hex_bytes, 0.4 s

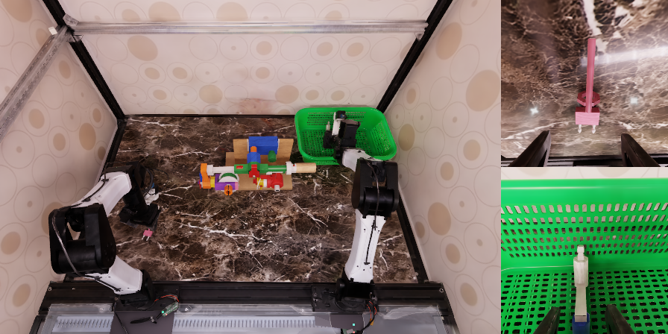R 340 864 701, 2 56 83, 100 1 -3, 38. L -357 863 307, -4 97 -23, 98 0 -18, 60. Camera 912, 0 85 53, 100 0 0

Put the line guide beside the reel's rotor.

8117EF7F580C7F88049377ED82E8B18027F87FF54F
